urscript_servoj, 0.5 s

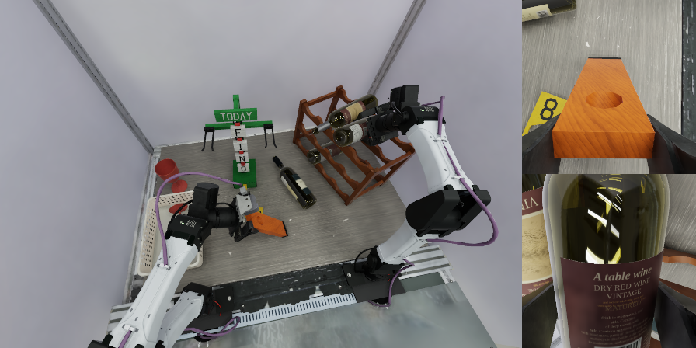R joints -11 101 108 -55 2 70, 458 -363 272, 64 -15 -75, -77 -21 -61, 74. L joints -23 62 52 -39 51 42, 195 97 202, 8 -88 -47, -100 -9 0, 62. Camera -27 107 824, 53 -8 -84, -17 -99 -1
servoj([-0.1844, 1.7615, 1.8818, -0.9646, 0.0365, 1.2138]) # right
rq_move(41) # right
servoj([-0.4012, 1.0834, 0.9130, -0.6808, 0.8924, 0.7285]) # left
rq_move(76) # left

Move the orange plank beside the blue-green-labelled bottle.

servoj([-0.1794, 1.7710, 1.8820, -0.9914, 0.0266, 1.2139]) # right
rq_move(8) # right
rq_move(140) # left
